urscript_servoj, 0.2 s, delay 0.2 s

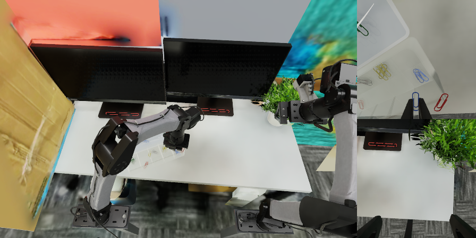R joints -13 78 100 -84 -5 -12, 284 -353 321, 47 0 -88, 1 -100 1, 92. L joints -46 119 93 -65 0 -38, 274 33 60, -2 3 -100, -14 -99 -2, 9. Camera -100 22 838, 57 1 -82, 3 -100 1
servoj([-0.2196, 1.3536, 1.7378, -1.4576, -0.0902, -0.2075]) # right
rq_move(0) # right
servoj([-0.7992, 2.0820, 1.6231, -1.1312, 0.0049, -0.6602]) # left
rq_move(231) # left

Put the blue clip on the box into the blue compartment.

servoj([-0.8025, 2.0798, 1.6797, -1.1782, 0.0124, -0.6507]) # left
rq_move(242) # left
